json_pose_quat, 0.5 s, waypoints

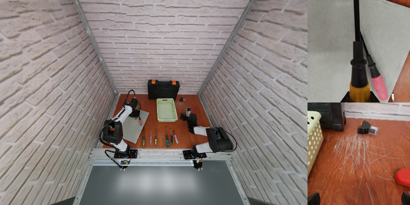R 375 -287 84, 92 -3 -40, 0 -100 7, 91. L 325 244 99, 19 -5 -98, -7 -100 4, 22. Camera -122 65 892, 62 0 -78, 0 -100 1
{"right": {"position": [0.375, -0.287, 0.084], "rotation": [0.030, 0.836, 0.021, 0.547], "gripper": 0.091}, "left": {"position": [0.325, 0.244, 0.099], "rotation": [0.021, 0.995, -0.032, 0.094], "gripper": 0.022}}

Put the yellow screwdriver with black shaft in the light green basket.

{"right": {"position": [0.376, -0.287, 0.084]}, "left": {"position": [0.372, 0.048, 0.120], "rotation": [0.066, 0.987, 0.005, 0.146], "gripper": 0.016}}
